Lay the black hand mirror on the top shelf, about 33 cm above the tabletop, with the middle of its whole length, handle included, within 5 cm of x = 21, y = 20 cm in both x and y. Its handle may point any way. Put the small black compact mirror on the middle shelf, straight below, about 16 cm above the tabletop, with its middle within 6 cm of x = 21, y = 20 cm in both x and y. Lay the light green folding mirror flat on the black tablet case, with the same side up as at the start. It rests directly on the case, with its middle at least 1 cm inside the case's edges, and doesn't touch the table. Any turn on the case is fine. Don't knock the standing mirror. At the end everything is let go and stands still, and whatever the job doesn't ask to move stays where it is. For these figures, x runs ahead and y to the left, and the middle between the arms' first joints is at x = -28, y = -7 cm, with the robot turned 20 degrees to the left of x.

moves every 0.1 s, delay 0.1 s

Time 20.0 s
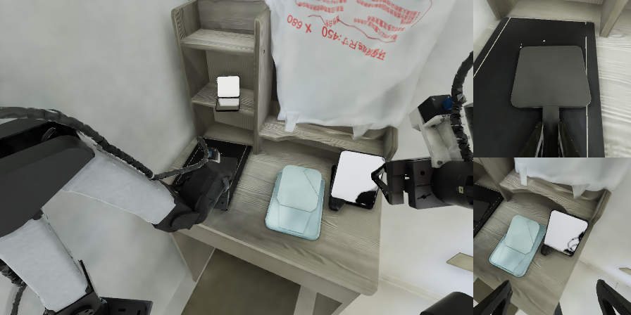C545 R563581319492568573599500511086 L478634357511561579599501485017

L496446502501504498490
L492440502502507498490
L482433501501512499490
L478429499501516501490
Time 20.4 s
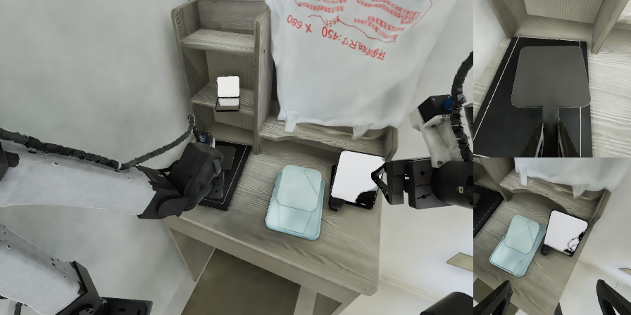C545 R563581319492568573599500511086 L476620358515560578598499482017

L479424500500517501490
L483422499500518502490
L487424500499517502490
L488427499498515503490
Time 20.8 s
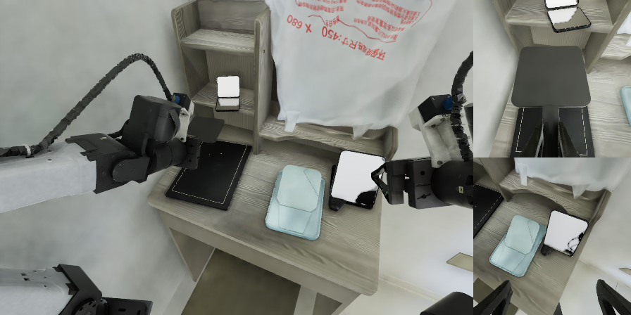C545 R563581319492568573599500511086 L468595360525558578596498471017

L492427501498512502490
L497425502498510502490
L504426505498508501490
L507431507498506502490
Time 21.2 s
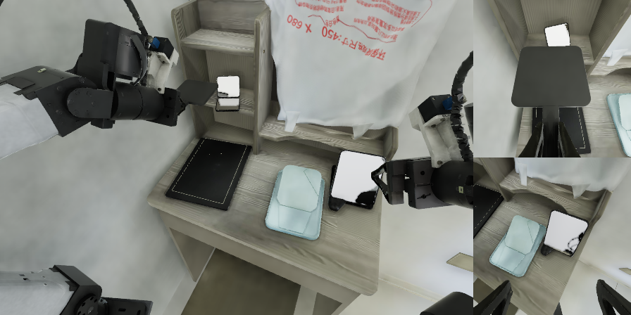C545 R563581319492568573599500511086 L465570364530558576593499463017

L506441505497504502490
L504448504497503501490
L500461500
L499471498
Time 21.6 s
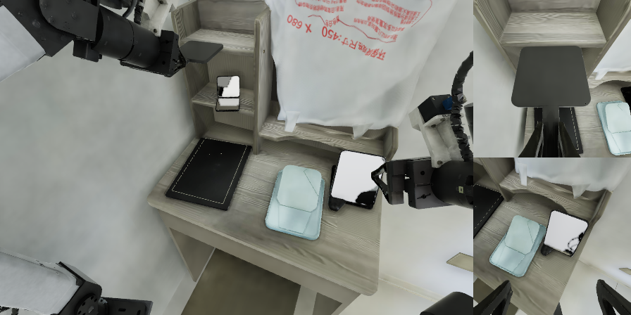C545 R563581319492568573599500511086 L468550369533559574592499460017

L498484495
L498489495
L498491496
L499489497503501499490
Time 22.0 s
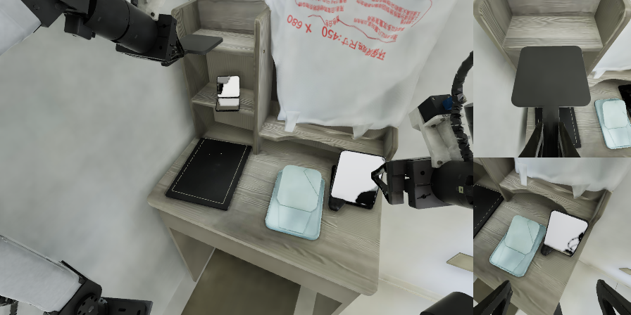C545 R563581319492568573599500511086 L468548369532563571592499460017

L499486499504501498490
L500485500505500498490
L500485500505500498490
L500488500504500498490
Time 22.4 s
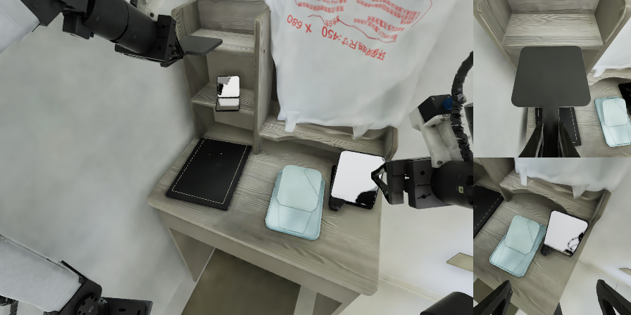C545 R563581319492568573599500511086 L468547369532563571591499459017

L500490499503500498490
L500492500503500499490
L500493500
L500494499
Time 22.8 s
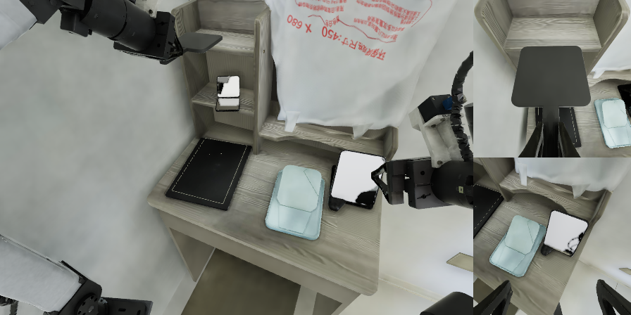C545 R563581319492568573599500511086 L468546369532562572591499459017

L500495499
L500497499
hold
hold
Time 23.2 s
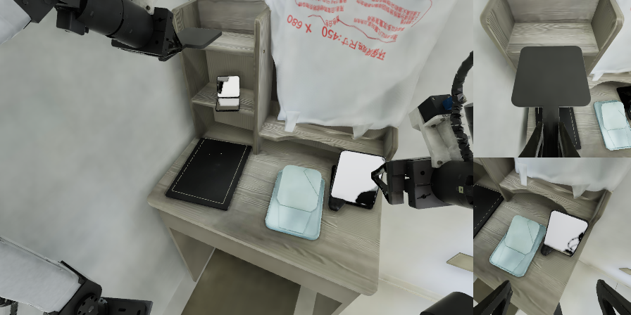C545 R563581319492568573599500511086 L468544368533560573591499459017

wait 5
L503503508
L507504515
L513506528
L519510540
L521514546500500501490
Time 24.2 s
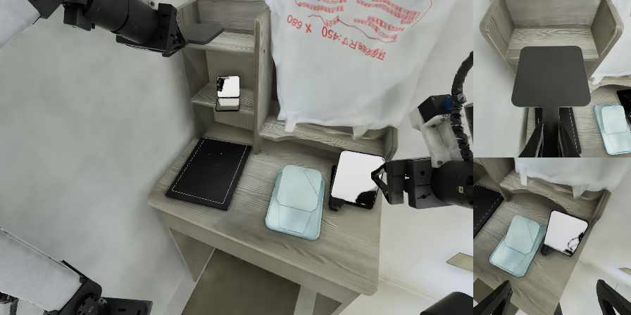C545 R563581319492568573599500511086 L470544373533559573591499459017

L521515548
L517513541
L513509535
L510510528
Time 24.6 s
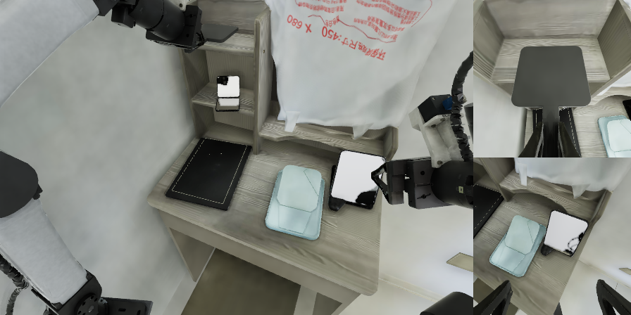C545 R563581319492568573599500511086 L477548386533560573591500459017

L508511526
L507514522
L506517520
L504518515
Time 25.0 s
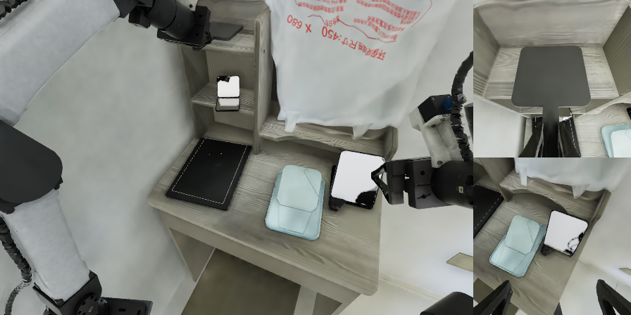C545 R563581319492568573599500511086 L479550392533559574591500459017

L503518511
L501517509
L500517506
L500512505
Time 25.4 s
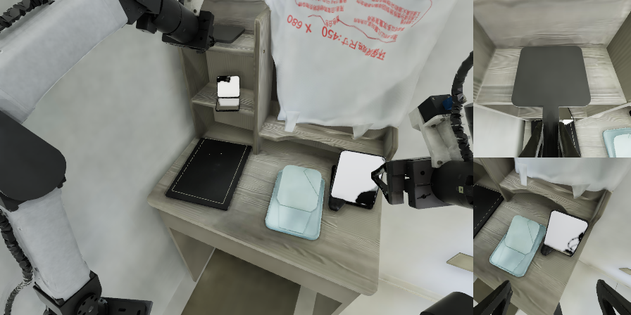C545 R563581319492568573599500511086 L480552394533558574591500459017

L500512505
L499512504
L499512504
L499512503
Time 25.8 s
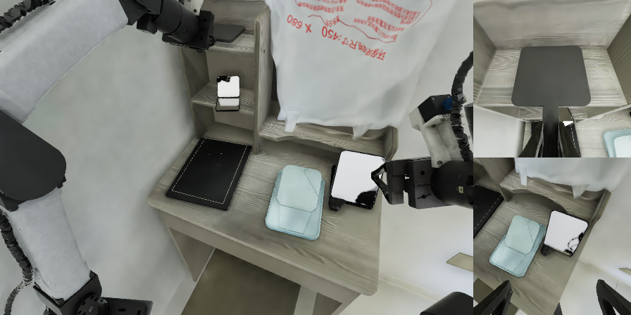C545 R563581319492568573599500511086 L480552395533558575591500459017

L500510503
L501508502
L502505501
L501502500
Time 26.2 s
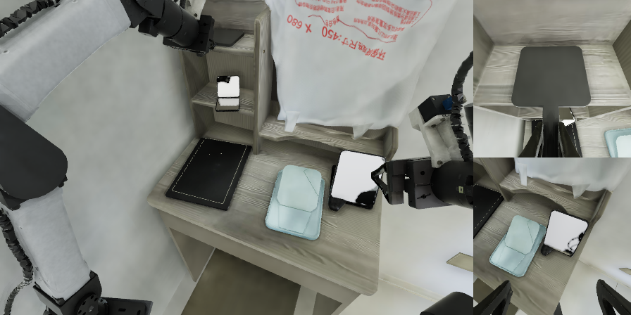C545 R563581319492568573599500511086 L480555396533559574591500459017

hold
hold
L500500499501500500523
L500500499501500500523
L500500499500500500519
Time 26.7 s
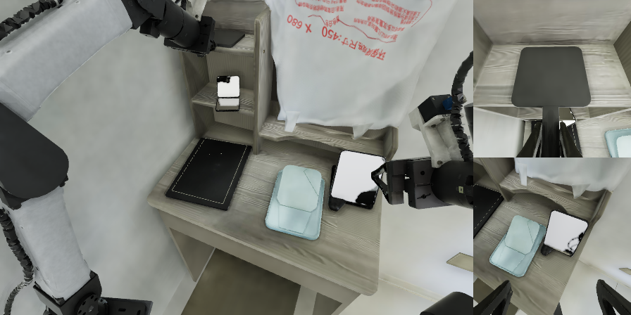C545 R563581319492568573599500511086 L480555396533559574591500459029

L499497497
L499496497
L499496497
L495494489
L492492482
L485488467
L481486457
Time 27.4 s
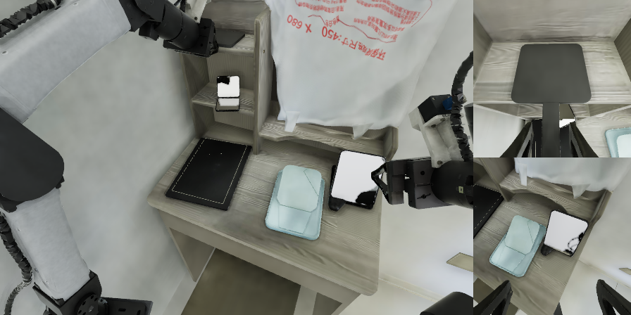C545 R563581319492568573599500511086 L479555394533559574591500459038

L481492447497500501500
L483499443494500502500
L493517442490499504481
L501532443486499505481
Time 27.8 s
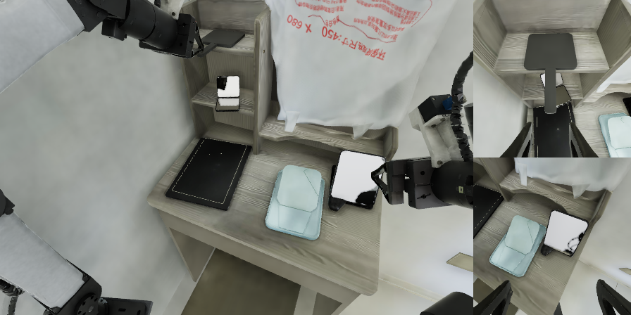C545 R563581319492568573599500511086 L474549378534558574591500458034

L515551453483497507489
L524562463481495508500
L532570471481493508500
L535574476482492509500
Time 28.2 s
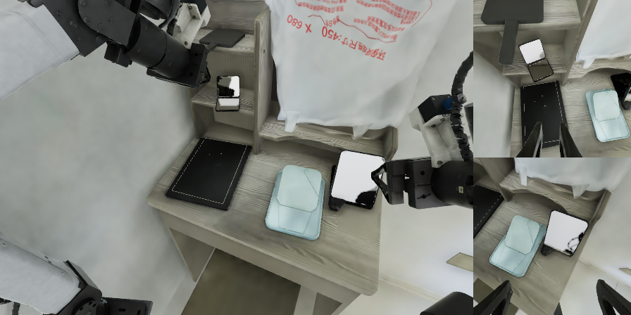C545 R563581319492568573599500511086 L481560363533569565589499455020

L536577479482491509500
L536576479483491509500
L536573479484490509500
L537570479485491508500
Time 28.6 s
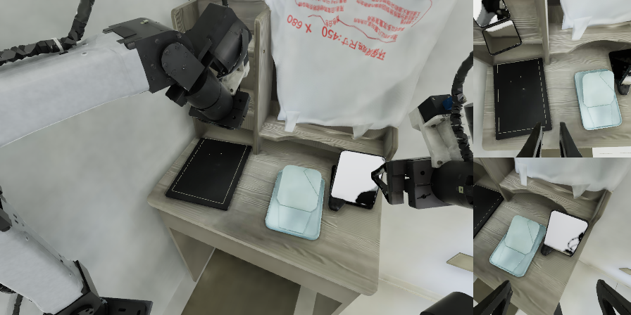C545 R563581319492568573599500511086 L496581354526581552590498457020

L537569479485491508500
L537567479486491508500
L534557481488491507500
L530549483490492506500
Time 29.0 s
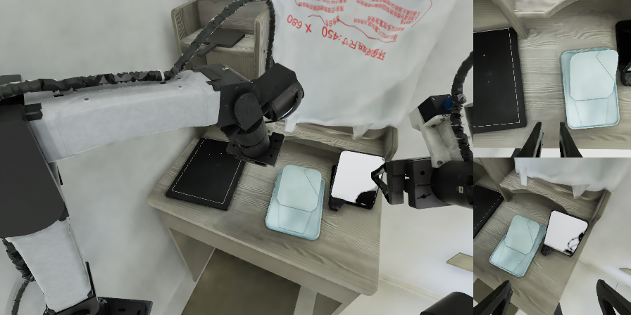C545 R563581319492568573599500511086 L510603347518590539592499461020

L520537486492493505500
L512529489493494505500
L503519492495495504500
L498512494496497504500
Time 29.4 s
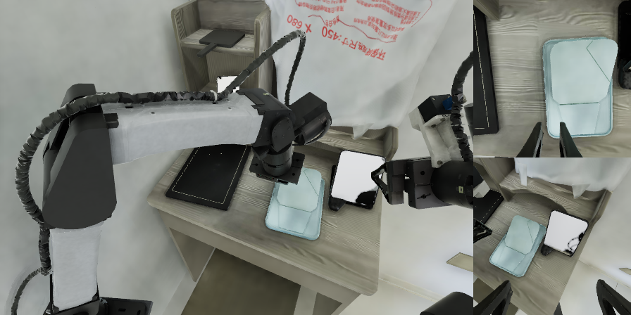C545 R563581319492568573599500511086 L519614344514593534593499464020

L495509494497498504500
L494509495497498504500
L494509495497498505500
L494509495497498505500
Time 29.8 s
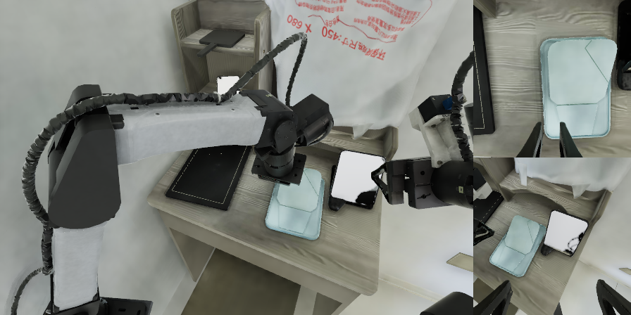C545 R563581319492568573599500511086 L519614344514593534594498466020

L495508495497499504500
L495507496498499504500
L497504497
L498502499
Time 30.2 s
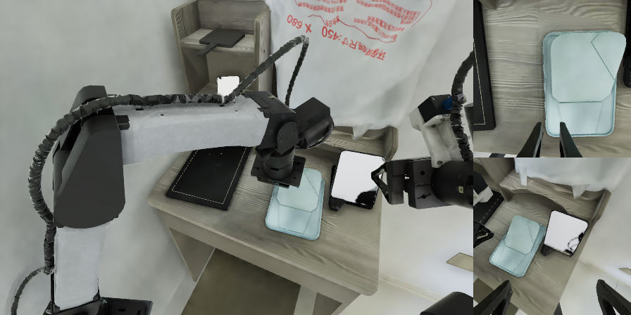C545 R563581319492568573599500511086 L518616343511594531594500467020

hold
hold
L500499502
L500499502
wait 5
L498507500
L496515499
L491530496500499500500
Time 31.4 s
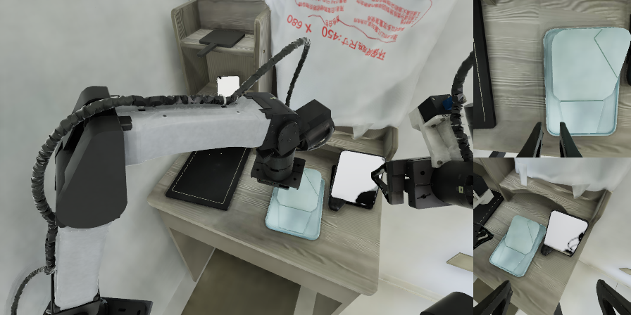C545 R563581319492568573599500511086 L518617342510595531594501467020

L487540493499499500500
L490536495
L496527498501498496500
L503516501502498494500
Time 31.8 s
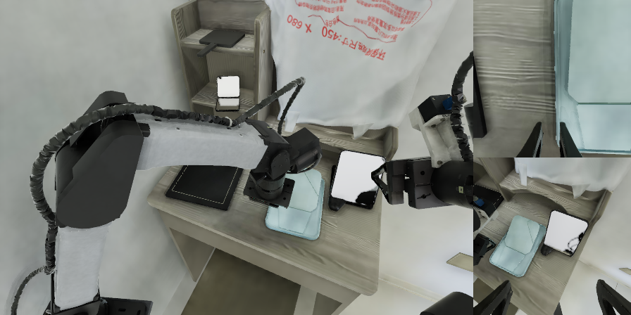C545 R563581319492568573599500511086 L512631339505596528594505467020

L505513502502499494500
L504511501501499496500
L502512500
L500510499
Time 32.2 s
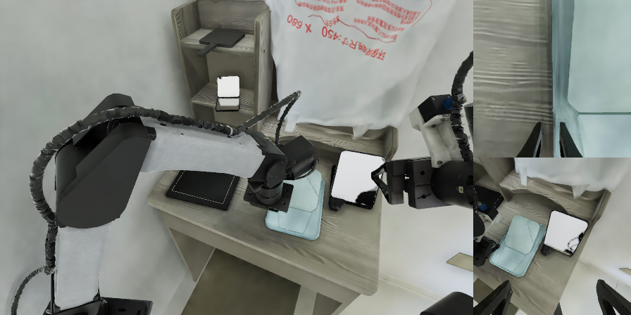C545 R563581319492568573599500511086 L514634340509595530595502468020

L498510498
L496509497
L496508497
L496508497
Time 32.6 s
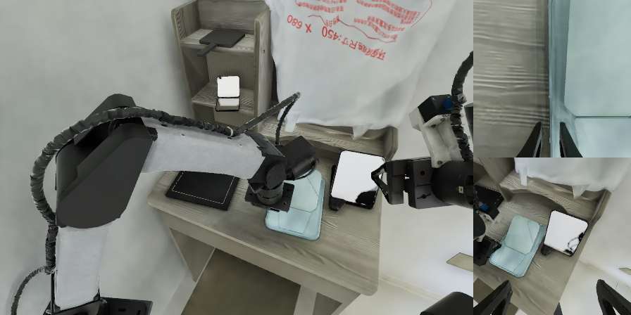C545 R563581319492568573599500511086 L514635340510595531595500468020

L496508497
L497507497
L498505498
L498505498
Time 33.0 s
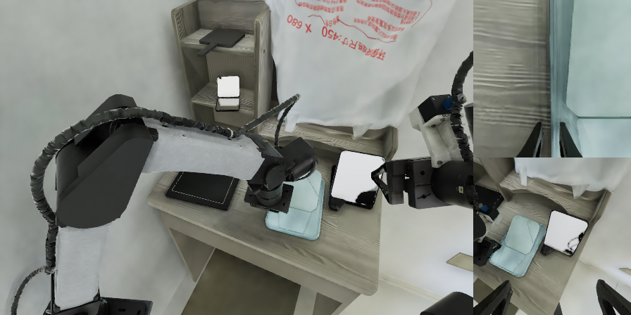C545 R563581319492568573599500511086 L514636340510595531595501469019

L498505498
L498505498
L498505498
L498505498
L498505497
L498505497
L498505497
L498505498
L498505498499500501481
L498505498499500501481
L496505497499500502494
L496505497
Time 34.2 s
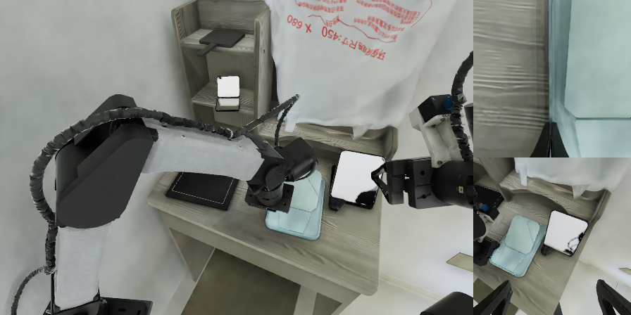C545 R563581319492568573599500511086 L514636340511594531595500469003

L496505497
L495505498
L495498498
L494492498
L493484499
L493475499
L494470499
L495466499
L497468501
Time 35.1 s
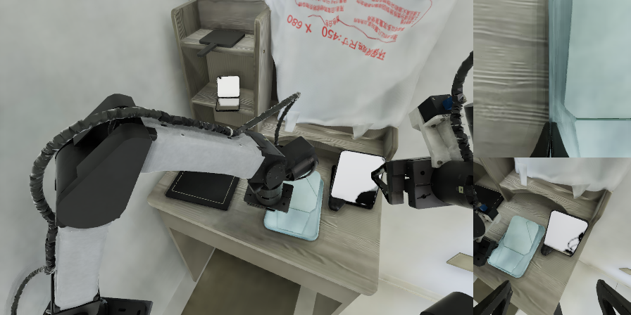C545 R563581319492568573599500511086 L513635340508595530595502469003

L499470502
L501471503501501497497
L502472503502501496497
L502472503502501496497
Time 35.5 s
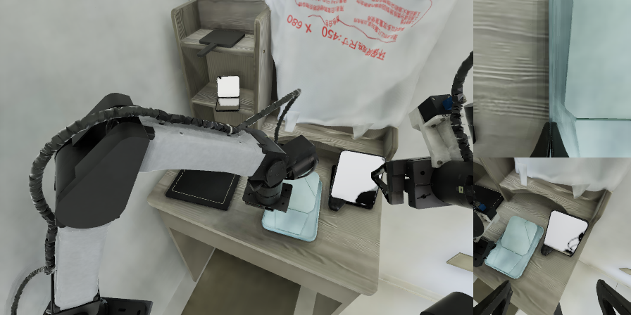C545 R563581319492568573599500511086 L512634339506596528595504469003

L504475504502501496497
L508479506503501494497
L510486506503500494497
L507494504502500496497
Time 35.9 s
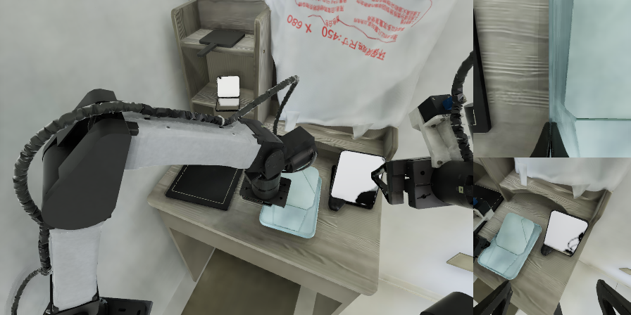C545 R563581319492568573599500511086 L511628339506596528595503468004

L506499503
L506500503
L505501503
L504501502
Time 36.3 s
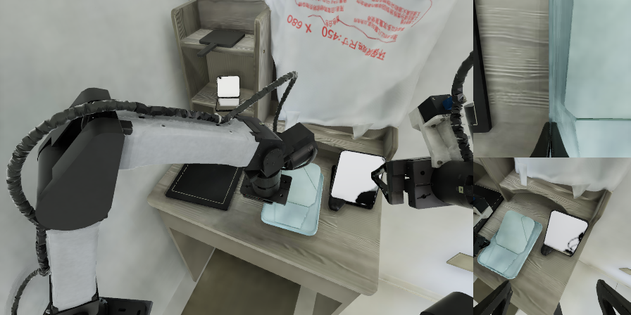C545 R563581319492568573599500511086 L512627339508595529595501468004

L502502501
L500502500
L500502500
L499503500
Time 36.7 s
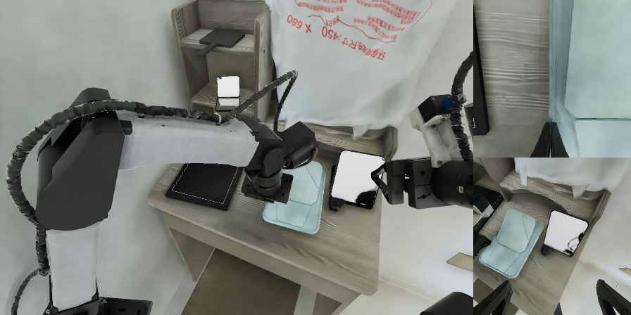C545 R563581319492568573599500511086 L513626340510595530595500468004

L500503500
L499502499
L499503500
L499502500
L499502500
L499503500
L491502503
L483502507
L466503515
L451501519
L442496522
L443491525502501498497
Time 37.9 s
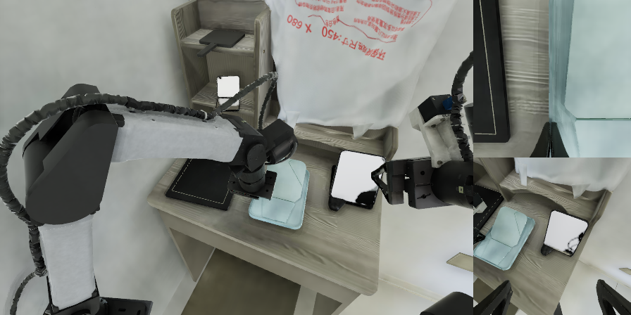C545 R563581319492568573599500511086 L501629345507596528596502471004

L446491525502502498497
L447494524502503498497
L446497522501504499497
L445499521500505499497
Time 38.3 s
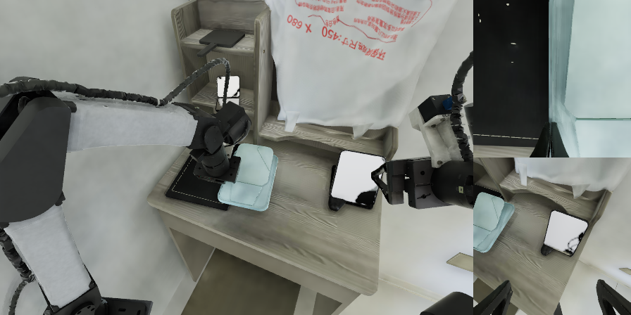C545 R563581319492568573599500511086 L482627355507595530597501475004

L447499520500505499497
L450498520501506499497
L461501515501506498497
L470503510500507498497
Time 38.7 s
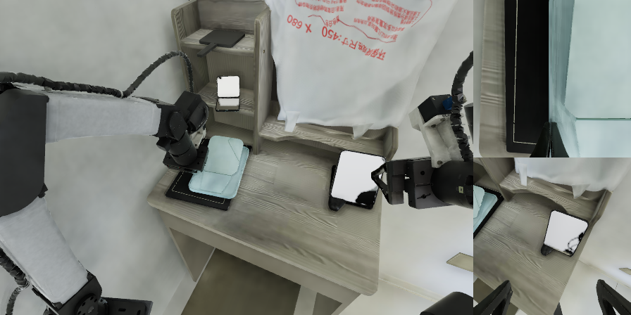C545 R563581319492568573599500511086 L462627364505595530597502477004

L486510503500507498497
L497517498500506498497
L504520494499505498497
L504520494499504498497
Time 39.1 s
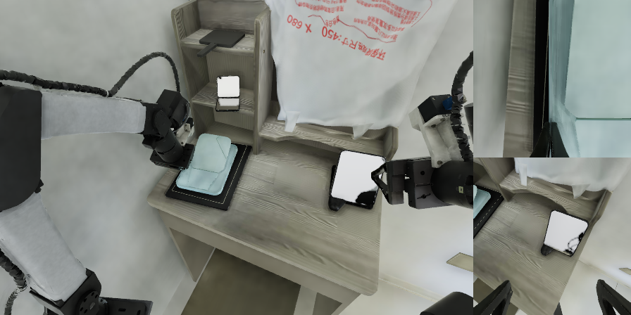C545 R563581319492568573599500511086 L455629368506595531597502475004

L505515495499503498497
L505513495498502498497
L505511494498502498497
L504511493497502498497
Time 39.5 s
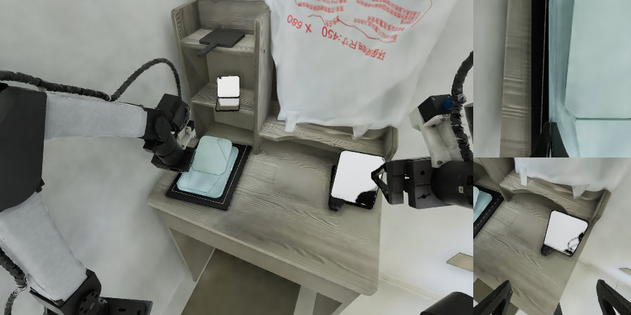C545 R563581319492568573599500511086 L455631368507594532596502474004

L504510492497502498497
L504511491497502499497
L503509492497502499497
L501506495
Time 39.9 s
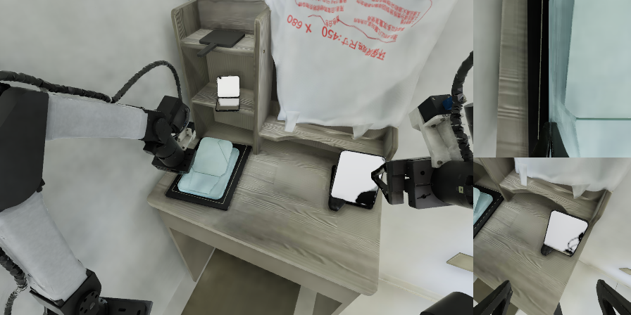C545 R563581319492568573599500511086 L455632367508595531596501473004

L501502498
hold
hold
hold
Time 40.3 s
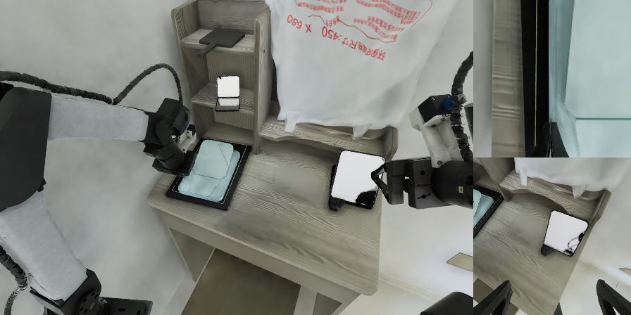C545 R563581319492568573599500511086 L456633366509595530596500472004

hold
L499500500500500500514
L499500500500500500513
L499500499500500501510
L498502497
L497502496
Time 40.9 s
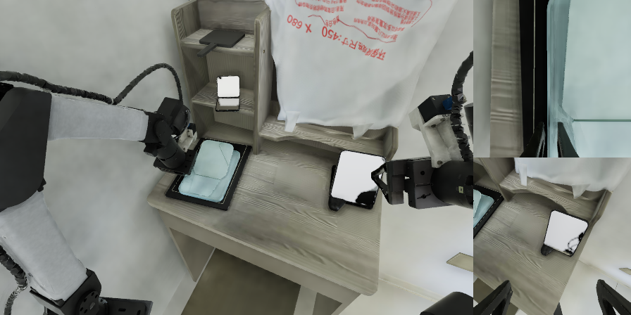C545 R563581319492568573599500511086 L457633367511594531596499472015

L496502496
L496493496
L496484495
L496471494
L498457496
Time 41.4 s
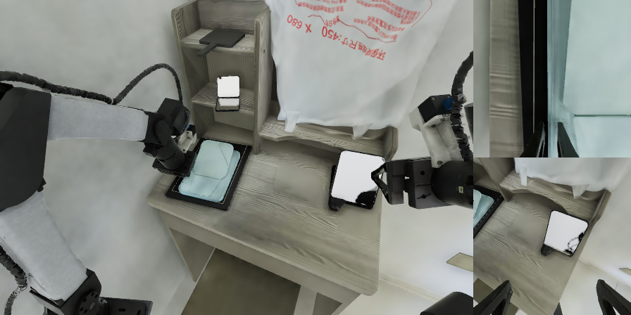C545 R563581319492568573599500511086 L456633365509595528596499472015

L498448491504500499500
L496447483505500499500
L495451472505499499500
L495454467506499499500
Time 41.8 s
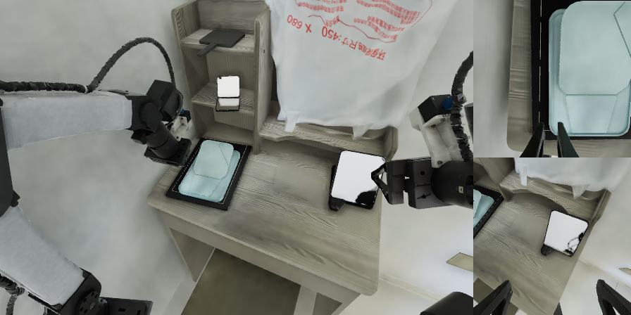C545 R563581319492568573599500511086 L456618363512594533596498471015

L495465470504499500500
L494477474502498501500
L494491484
L495500490498498502500
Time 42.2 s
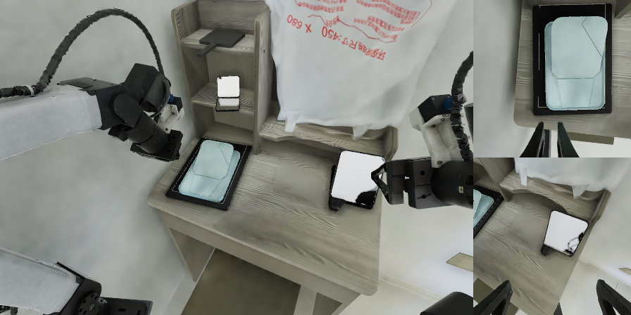C545 R563581319492568573599500511086 L456605356514590541595499470015

L495503493498498502500
L496502495
L497500497
L498499497
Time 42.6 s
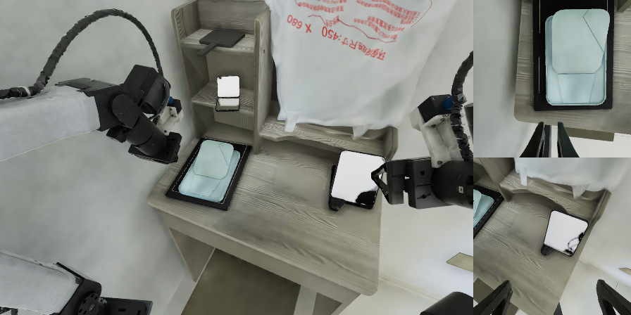C545 R563581319492568573599500511086 L455606355513591539596499470015

L498499498
L499499498
hold
hold
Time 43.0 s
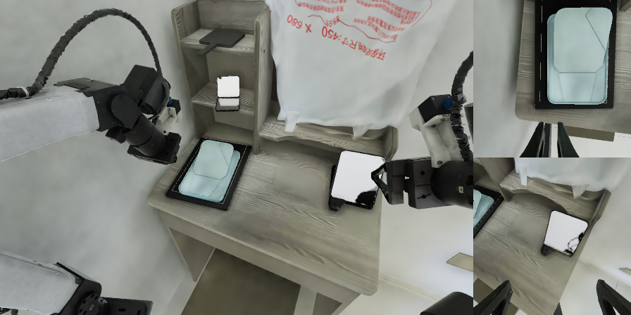C545 R563581319492568573599500511086 L454606354512591539596500472015

hold
hold
hold
hold
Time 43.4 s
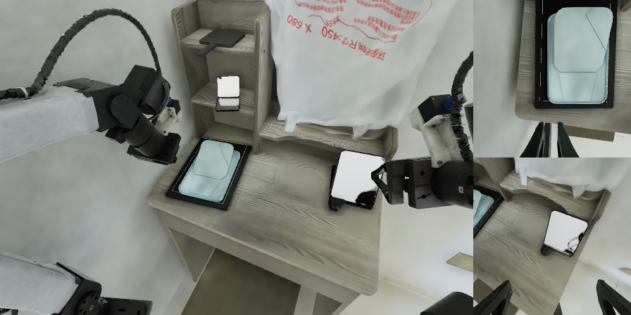C545 R563581319492568573599500511086 L454606354512591539596500472015

hold
hold
hold
hold
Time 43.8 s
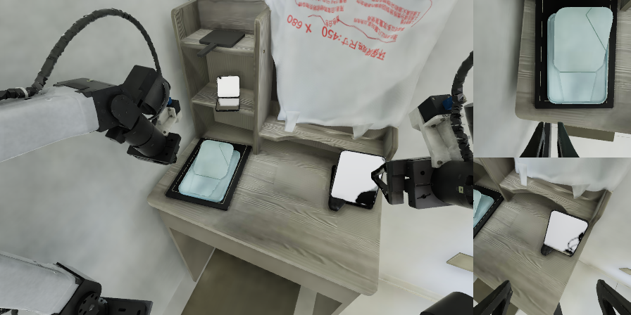C545 R563581319492568573599500511086 L454606354512591539596500472015

hold
hold
hold
hold
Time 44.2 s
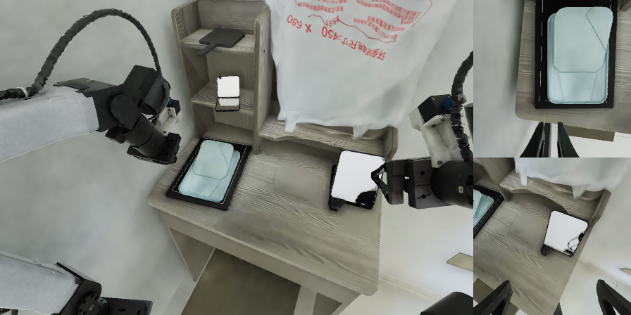C545 R563581319492568573599500511086 L454606354512591539596500472015

done
